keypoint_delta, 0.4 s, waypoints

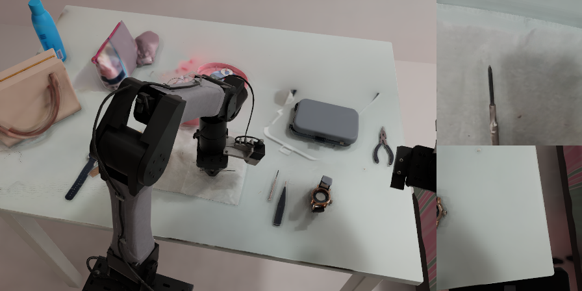R 348 609 355, 12 93 35, 95 -1 -31, 92. L -18 819 520, -2 100 -3, -3 -3 -100, 21. Camera 843, 0 81 58, 100 1 0

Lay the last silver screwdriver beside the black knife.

R500500500496500502504500499 L502509504505501502505498511
